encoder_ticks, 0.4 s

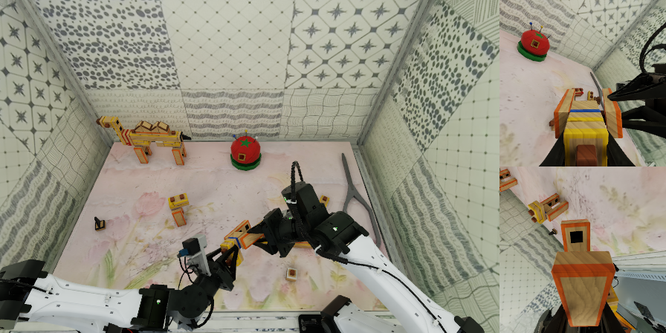R joints 36 58 60 -49 -30 93, 175 -79 237, 16 74 -65, -65 -41 -64, 31. L joints -90 72 35 22 -61 -49, 147 -17 222, 86 -48 -14, -32 -74 59, 31. Camera -107 -68 869, 63 0 -77, -1 -100 0
2457,2708,2729,1486,1703,3102,31,1019,2867,2451,2301,1359,1494,31

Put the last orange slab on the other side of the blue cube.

2391,2680,2625,1595,1583,3067,0,1014,2861,2460,2348,1376,1498,0
